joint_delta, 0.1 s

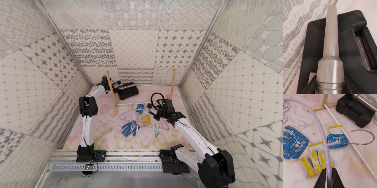R joints 18 66 45 -26 -27 -41, 279 -140 171, 44 62 -65, 88 -43 18, 9. L joints -3 147 130 -35 40 57, 611 173 91, 44 -66 -61, -90 -38 -23, 40. Camera -45 -60 800, 63 -1 -77, 0 -100 0

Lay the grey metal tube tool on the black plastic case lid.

R500500500500500500491 L500497493501499500528
